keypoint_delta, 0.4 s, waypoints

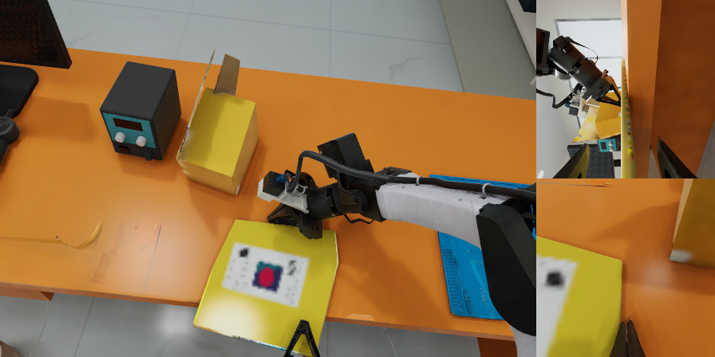R 61 690 386, -74 67 8, 7 -4 100, 0. L 104 698 176, 15 3 99, -2 100 -2, 59. Camera 705, 6 82 57, 100 -7 0

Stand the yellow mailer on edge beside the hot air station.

R500473514495504509505473581 L500500500500504500500495500
